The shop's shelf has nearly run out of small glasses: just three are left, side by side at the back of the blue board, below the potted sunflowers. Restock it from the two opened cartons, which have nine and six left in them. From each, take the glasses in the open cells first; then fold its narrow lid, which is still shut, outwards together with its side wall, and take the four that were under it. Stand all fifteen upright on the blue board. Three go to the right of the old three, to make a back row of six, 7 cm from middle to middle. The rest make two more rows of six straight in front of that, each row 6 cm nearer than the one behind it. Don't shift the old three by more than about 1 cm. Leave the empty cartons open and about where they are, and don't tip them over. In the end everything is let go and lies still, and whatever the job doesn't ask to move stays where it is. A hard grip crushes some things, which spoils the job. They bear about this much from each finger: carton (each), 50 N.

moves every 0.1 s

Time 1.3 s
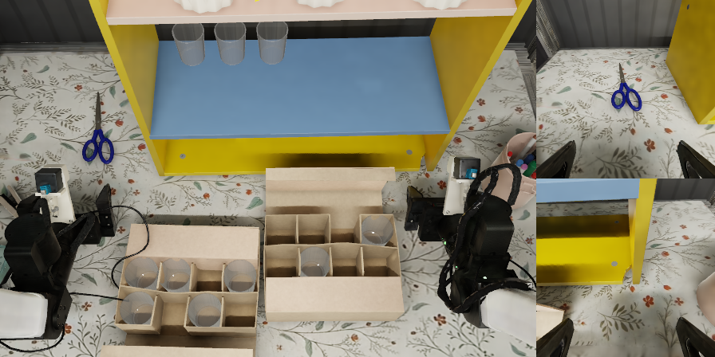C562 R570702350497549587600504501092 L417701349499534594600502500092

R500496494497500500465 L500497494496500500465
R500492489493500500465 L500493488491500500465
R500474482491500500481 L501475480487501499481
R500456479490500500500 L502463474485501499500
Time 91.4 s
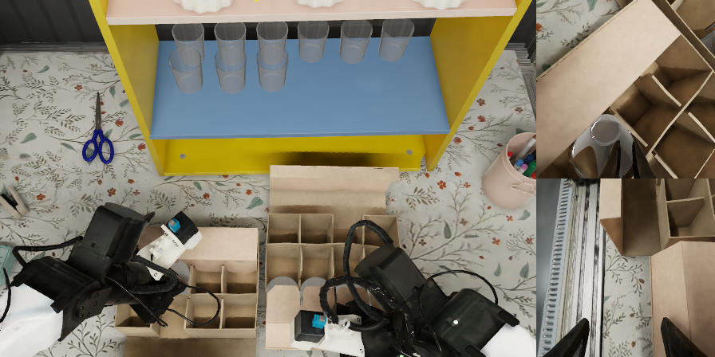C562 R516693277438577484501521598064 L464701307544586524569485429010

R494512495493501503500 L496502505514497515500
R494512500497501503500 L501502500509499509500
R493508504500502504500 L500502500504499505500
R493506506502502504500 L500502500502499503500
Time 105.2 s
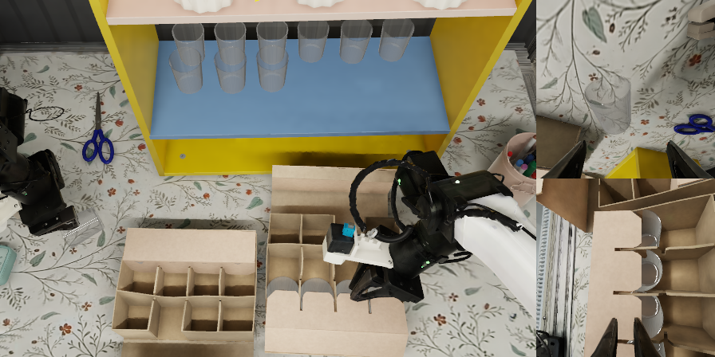C562 R529692302443578474502533594014 L415698339516598512454496589072

L504495487496496499500
L503496485496498500500
L502496485496498500500
L502497485495499500500
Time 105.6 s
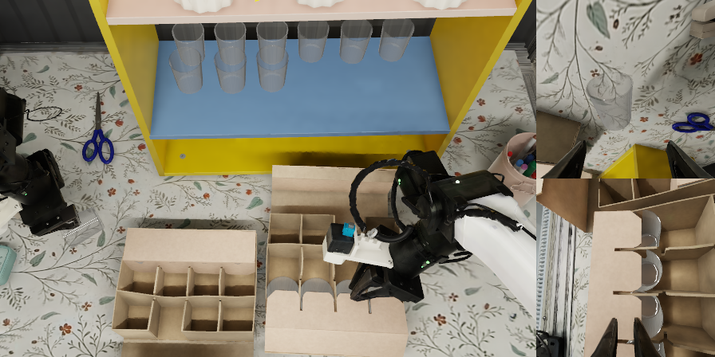C562 R529692302443578474502533594014 L416697339517598513452496588072

L502499488495500500500
L501501491496500500500
L501501494
L500501497
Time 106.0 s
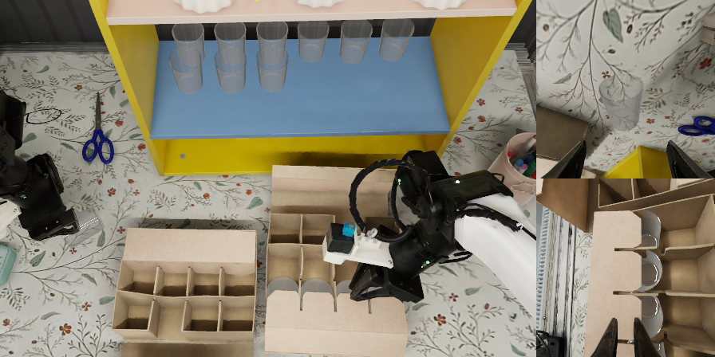C562 R529692302443578474502533594014 L416697336517598510451500587072

hold
hold
hold
hold
R500500500500500500540 L500509504502500501500
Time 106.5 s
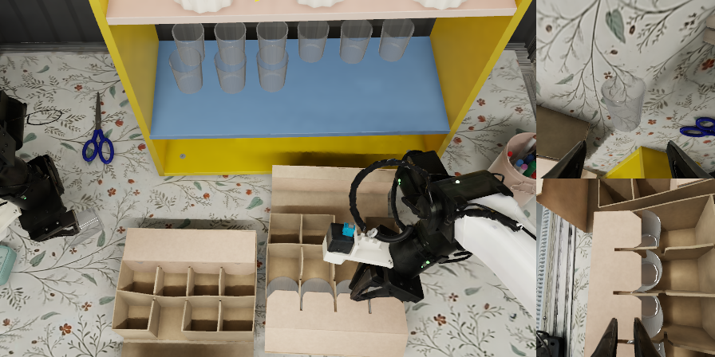C562 R529692302443578474503533594014 L416697336517598509451500587072

R500501500500500500540 L500518508504499501500
R499501498501500500540 L500527509505499501500
R498501496503501500522 L499531511505498501500
R497502492504502500513 L499528510504498501500
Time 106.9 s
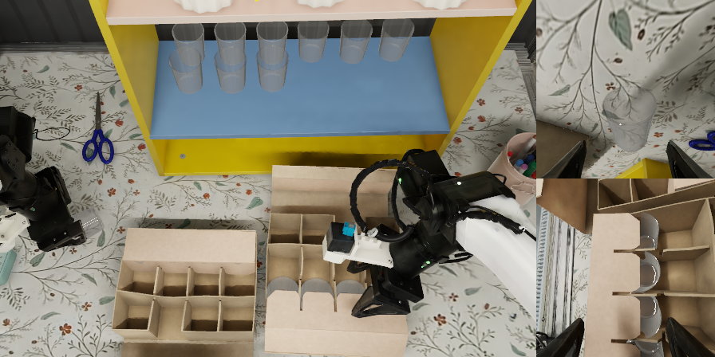C562 R529692302442578476503532595073 L417703334517598510451500587072

R497505487504502500500 L499526509503499501500
R498510488 L499524508
R499514491501500499500 L498524506
R499517495 L498523504499500500500
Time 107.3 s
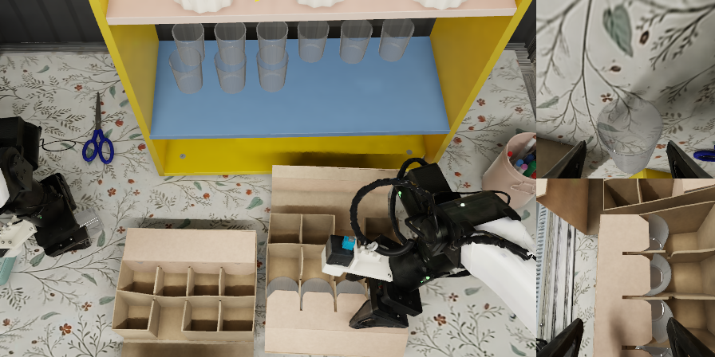C562 R528692299441578480504528596075 L417709335517598512451498587072

R500518496 L499522502
R500517496 L498518503
R501517495 L498513503
R501516495 L498510505
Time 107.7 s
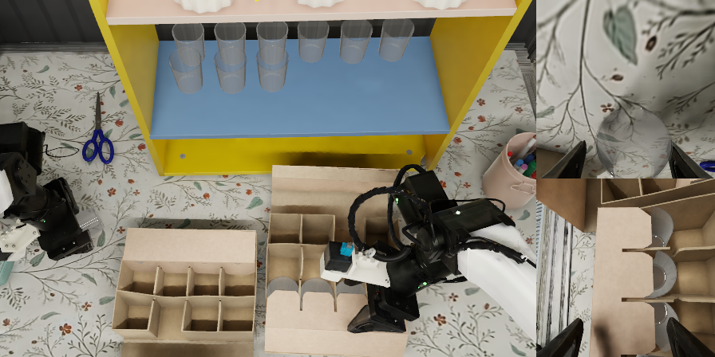C562 R528695298441578480504528596075 L417712334517598511451499587072

R501514495 L498509504
R501511495499499499500 L498509504
R501510494 L498509503
R502509495 L498507503
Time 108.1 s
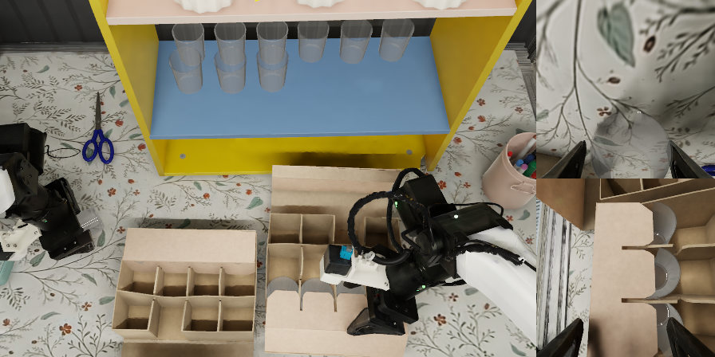C562 R528697297441578480504528596075 L417713335517598511451499587072

R502509495 L499504502
R501508495 L499501502
R501507495
R501507495
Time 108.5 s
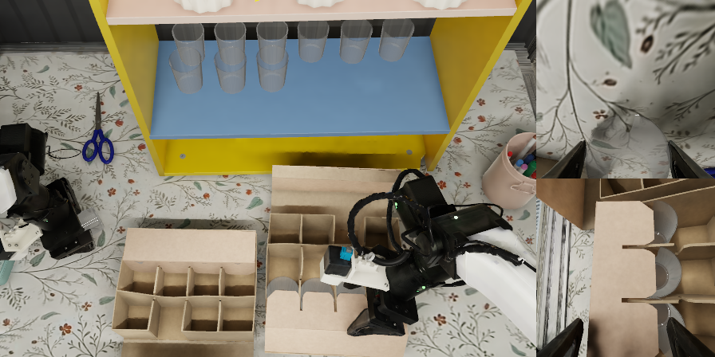C562 R528697297441578480504528596075 L417714335517598511451499587072

R501507495
R501506496
R501504498
R501503500
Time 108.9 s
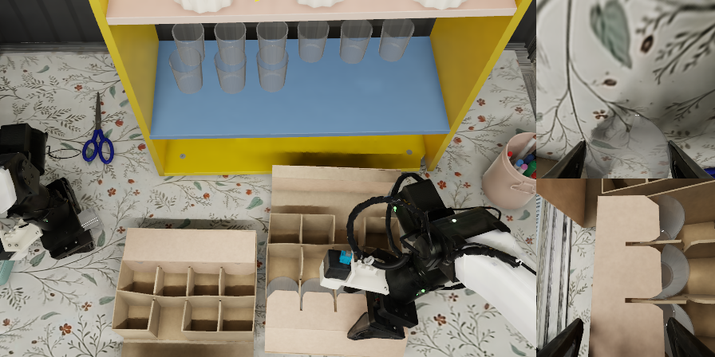C562 R528698296442578479504529596075 L417715335517598511451499587072

R501502500
hold
hold
R500502500499500499495 L499500500499500500495
R500502500499500499495 L500499500499500500495
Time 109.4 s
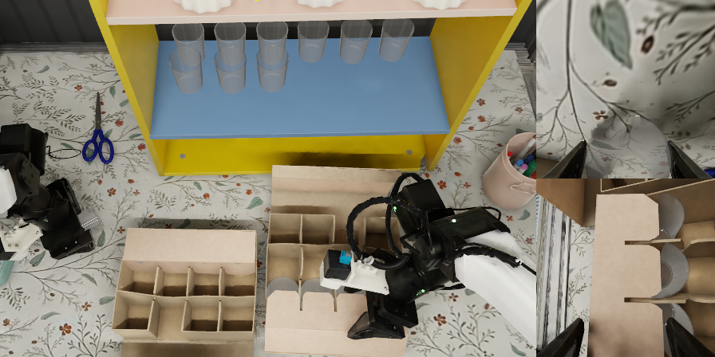C562 R528699296442579479504529596072 L417715335517598510451499587070

R500502500499500499495 L500499500499500500495
R500501500499500500495 L500498500500500500495
R500500500500500500495 L499498500500500500495
R500500500500500500495 L500498500500500500495
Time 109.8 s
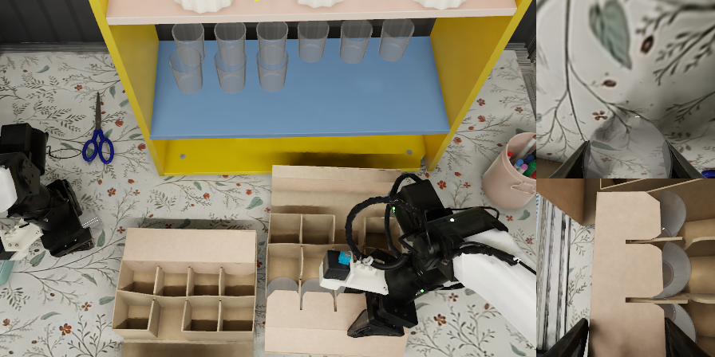C562 R528699296443579478504529596065 L417715335517598510451500587063

R500500500500500500495 L500498500500500500495
R500500500500500500495 L500499500500500500495
R500499500502500500495 L500499500500500500495
R500499501505500500495 L500499500500500500495
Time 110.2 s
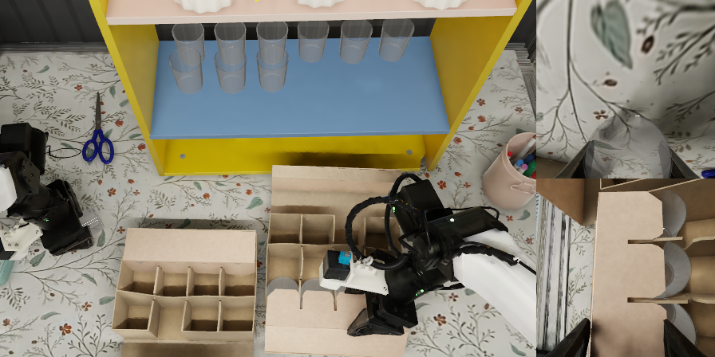C562 R528699296443579478504529596062 L417715335517598510451500587057

R500498502511501499495 L500499500500500500495
R500497502517501499509 L500500500500500500495
R500496502523502499500 L500500500500500500495
R500495504527503499500 L500500500500500500495
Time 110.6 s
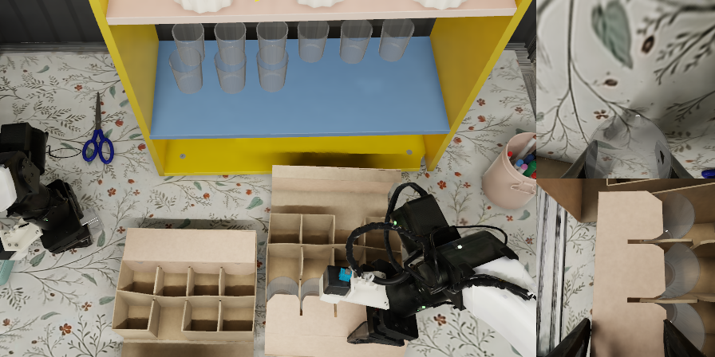C562 R528699293443582489504516599061 L417715335517598510451500587050

R500497502526503499500 L500500500500500500495
R501498501524503499500 L500500500500500500495
R501500501523503499500 L500500500500500500495
R502501501523504498500 L500500500500500500495
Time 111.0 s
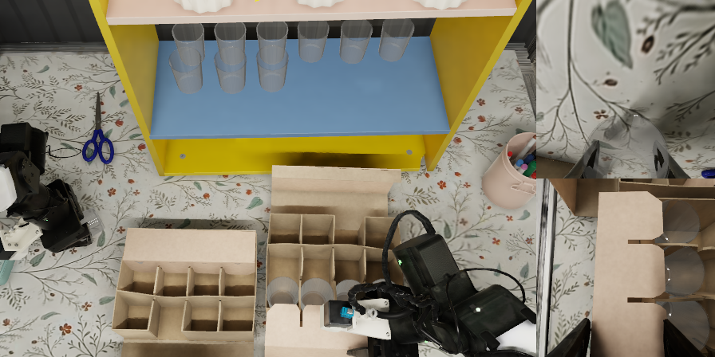C562 R528699289444582507503494600061 L417715335517598510451500587047

R502501502522504498500 L500500500500500500495
R502500503520504499500 L500500500500500500509
R502500504517504499500
R502500503515503500500
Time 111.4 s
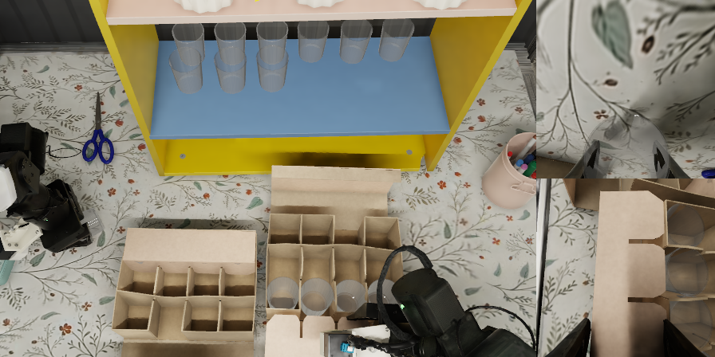C562 R528701286445581520502477597061 L417715335517598510451500587047

R501500503511502500500
R500499502507501501500
R500498504505502500500
R500498505504502501500
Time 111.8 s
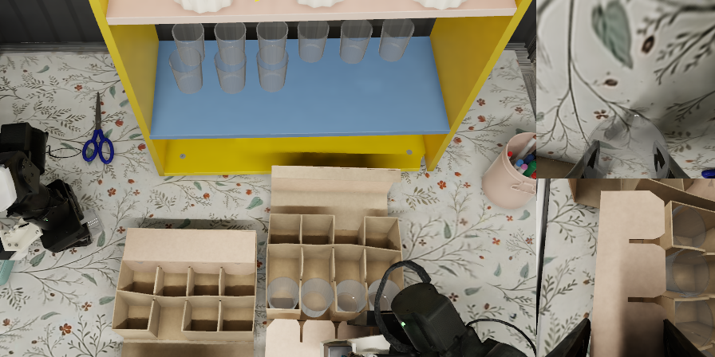C562 R528701285445580524501472596061 L417715335517598510451500587047

R500497505504502501500
R500497505503502501500
R500497505503502501500
R500497505503502501500
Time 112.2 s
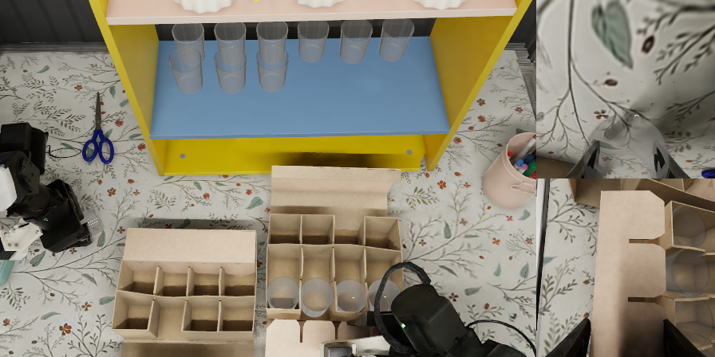C562 R528701285445580524501472596061 L417715335517598510451500587047

R500497505503502501500
R499497505
R499497505
R499497504
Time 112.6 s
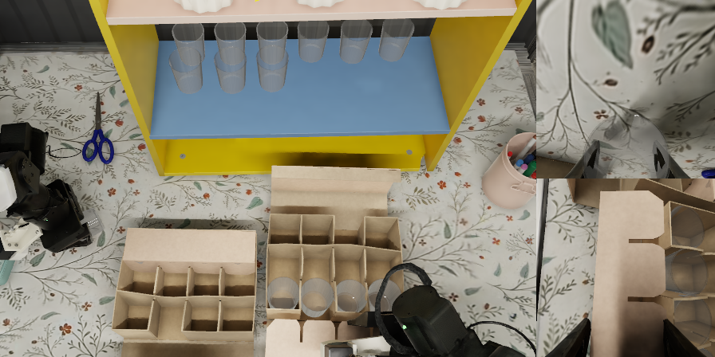C562 R528701285445579525502471596061 L417715335517598510451500587047

R499498504
R499498504
R499498503
R499498503
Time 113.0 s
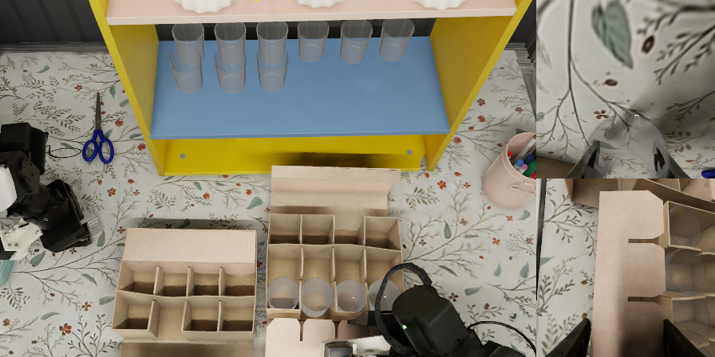C562 R528701285445579526502470595061 L417715335517598510451500587047

R499498502
R499498502
R499498502
R499498502
R498498501
R498498501
R499498501
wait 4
R499499500500500501514 L500500500500500500490
R499499500500499501506
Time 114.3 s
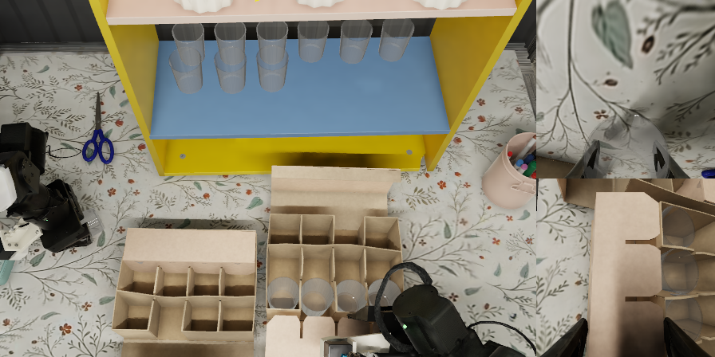C562 R528700287445578529504468595069 L417715335517598510451500587047

R499500498
R501504494497498499500
R501504494497498499500
R501504494497498499500
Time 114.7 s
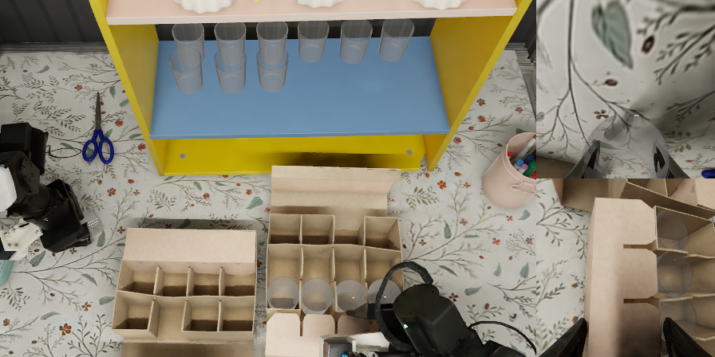C562 R527700287444577530504467594068 L417715335517598510451500587047

R501504494497498499500
R503500492496498498500 L500491497499500500490
R506496491496499497500 L501482493497500500490
R506487492497499497500 L500469487493507505490
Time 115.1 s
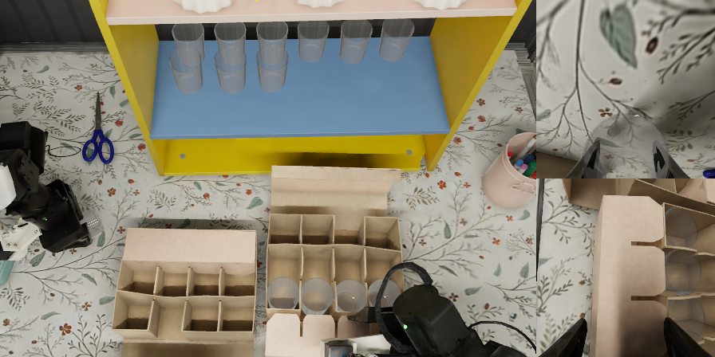C562 R528700286445579527503470595068 L417714334518598508451502587046

R505479495498500498500 L498457483490514510490
R507473498494500499500 L496445481488526520490
R511471501489500500500 L496438477486537527490
R519480514483505500500 L500440480488541531490
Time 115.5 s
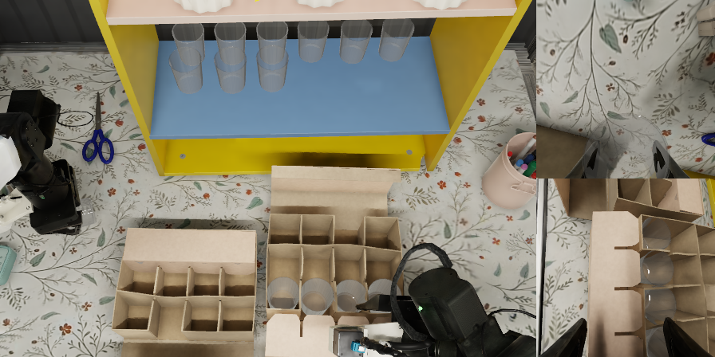C562 R531690289445579526507473596068 L418698334500600498473501596046

R524491523478508500500 L501443485491542533490
R530504529475512498500 L507451492496541533490
R531506533477514497500 L511456499501541532490
R521510526485510498500 L516461504506541531490
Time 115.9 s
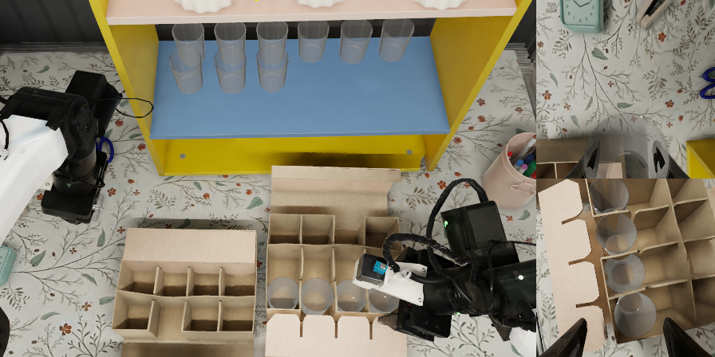C562 R542691302452586515526497596068 L426686334472596503516502599046

R511511520493506499500 L519461509509541530490
R502509507497502500500 L522460513514541529490
R499504504 L524461515517541529490
R498501501 L526462516521541527490
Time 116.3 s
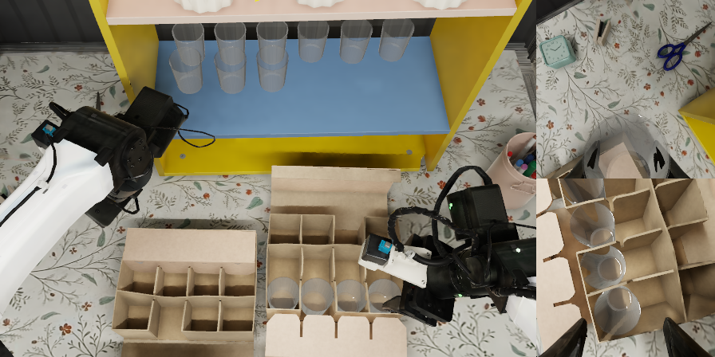C562 R543693306453587514530500595068 L437677335456585529556501583046

L529461518523541525490
R499501498 L534458521527541522490
R499502498 L540454524530541520490
R499502498 L553453527533539516490
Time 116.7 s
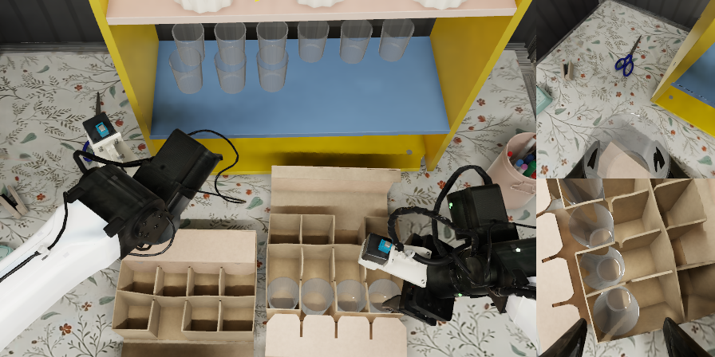C562 R543694306453587514530500595068 L448670336463569562587502550046

R499501498 L564451529535538512490
R499501498 L573461529530529507490
L576471527524520503490
L580475529521514500490
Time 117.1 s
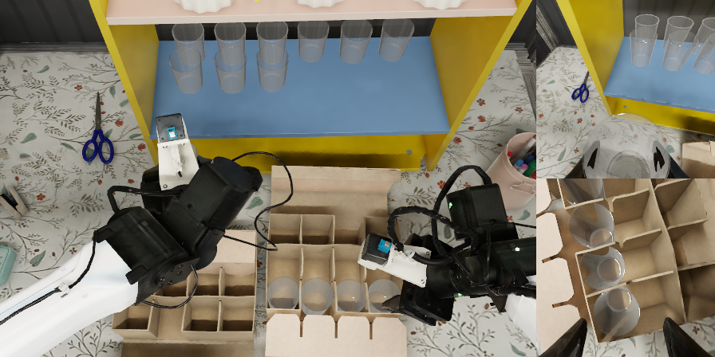C562 R543694306453587514530501596068 L470665342482551584598503519046

L583479531519513499490
L585475531519513498490
L586470530520514496490
L584469529520513495490
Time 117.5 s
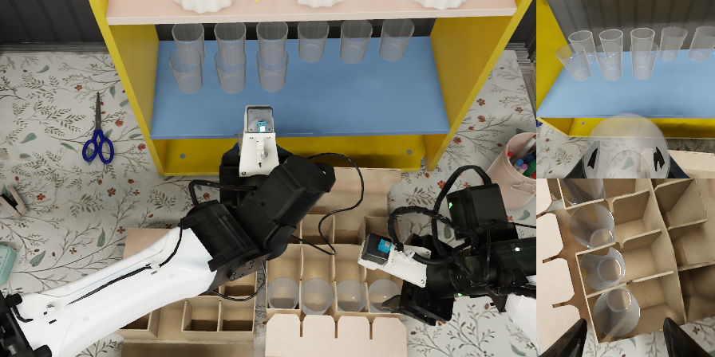C562 R543694306453587514530501596068 L493666349494544590600505504046

L582471527519513495490
L564477521515509495490
L548481515511507495490
L527482508508504494490
